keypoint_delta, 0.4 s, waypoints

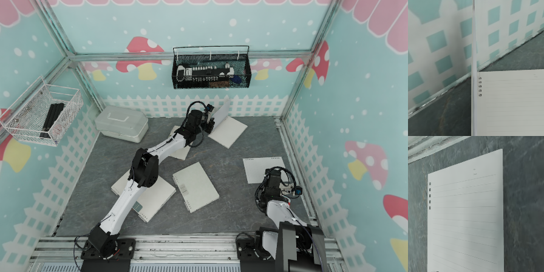R 326 820 399, 45 62 65, 2 72 -70, 45. L 43 753 740, 56 33 76, 79 6 -61, 2. Camera 882, 0 77 64, 100 1 0

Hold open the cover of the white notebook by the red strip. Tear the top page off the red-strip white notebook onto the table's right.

R502508496503503498501506488 L503504499503498498511500493
